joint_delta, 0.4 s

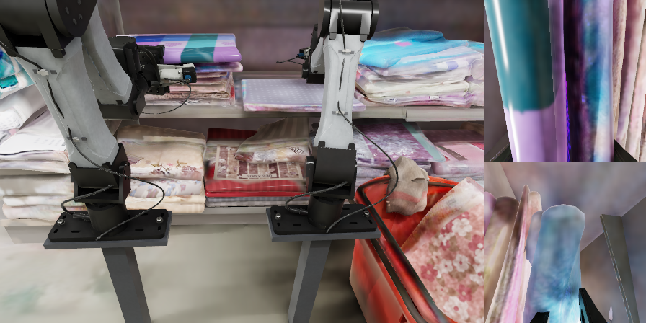R joints -11 120 69 56 34 -101, 537 -401 117, 71 -70 8, 5 15 99, 25. L joints -4 78 17 66 11 88, 369 139 115, 96 -27 9, 8 -5 -100, 65. Camera -415 3 319, 84 -8 -54, -8 -100 3

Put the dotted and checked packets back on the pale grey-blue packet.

R487480485503532510475 L500500500500500500499
